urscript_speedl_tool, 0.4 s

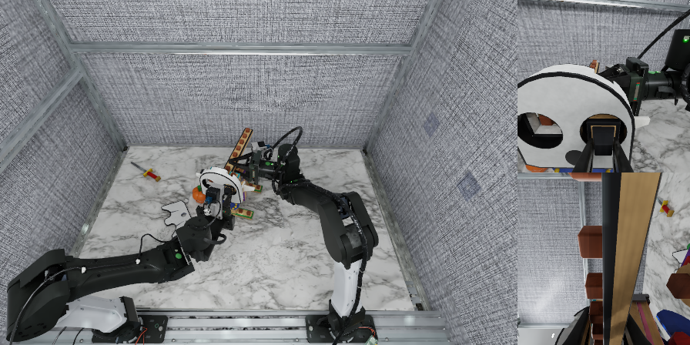R -79 620 549, -98 0 19, -1 100 -1, 27. L -90 617 426, 29 4 96, 96 0 -29, 17. Camera 869, 0 77 64, 100 -1 0

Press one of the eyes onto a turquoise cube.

speedl(in_tool([0.000, 0.000, 0.000, 0.00, 0.00, 0.00]), a=5) # right
rq_move(255) # right
speedl(in_tool([0.001, 0.001, 0.009, 0.00, 0.00, 0.00]), a=5) # left
rq_move(255) # left
